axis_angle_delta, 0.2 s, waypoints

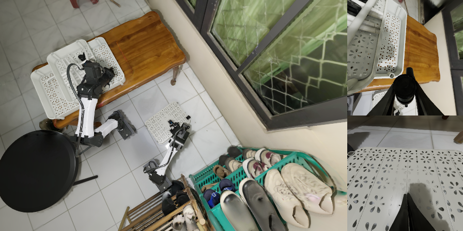R 317 44 72, -9 81 -58, 100 8 -3, 0. L 191 441 612, 45 57 -69, 86 -6 51, 33. Camera 236 -124 1402, 12 16 -98, 79 -62 0

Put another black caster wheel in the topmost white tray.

right position: -1.1 -1.2 -2.5; rotation: -0.96 0.17 -0.23 5.6
left position: -2.8 1.8 0.3; rotation: 0.67 0.41 0.62 6.7; gripper: 0.0
